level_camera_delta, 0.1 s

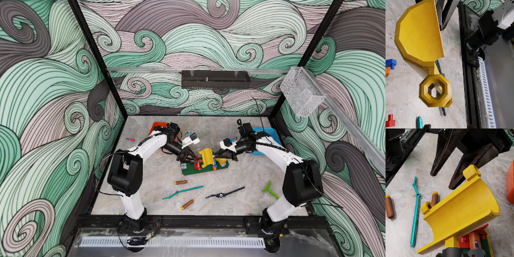R 128 688 408, -91 39 -12, -17 -9 98, 15. L 18 697 384, 84 43 -33, 0 -60 -80, 30. Camera 887, 0 76 65, 100 -1 0

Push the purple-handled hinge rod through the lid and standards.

R500500500500500500485 L491499505498499501500
